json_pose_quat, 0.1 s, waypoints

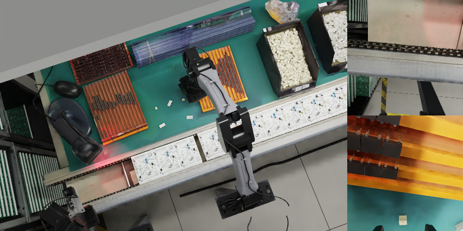R 437 -158 30, -7 26 -96, -98 -19 2, 39. L 142 320 104, 17 2 -99, 10 -100 0, 30. Camera 149 -5 1337, 18 -6 -98, -33 -94 0
{"right": {"position": [0.437, -0.158, 0.030], "rotation": [0.079, -0.762, 0.632, 0.114], "gripper": 0.039}, "left": {"position": [0.142, 0.320, 0.104], "rotation": [0.005, -0.995, -0.047, -0.083], "gripper": 0.030}}

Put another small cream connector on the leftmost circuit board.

{"right": {"position": [0.438, -0.149, 0.022], "rotation": [0.105, -0.771, 0.615, 0.128], "gripper": 0.040}, "left": {"position": [0.142, 0.320, 0.105], "rotation": [0.004, -0.995, -0.047, -0.083]}}
